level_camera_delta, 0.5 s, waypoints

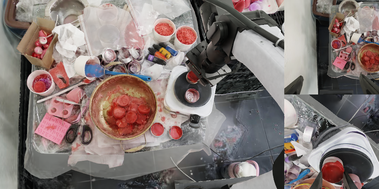R 178 593 245, -6 100 6, 64 8 -76, 31. L -282 361 144, -2 88 47, 100 -2 9, 92. Camera 678, 5 95 30, 100 -5 0

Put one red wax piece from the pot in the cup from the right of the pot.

R500501500500500500517 L500500500500500500500
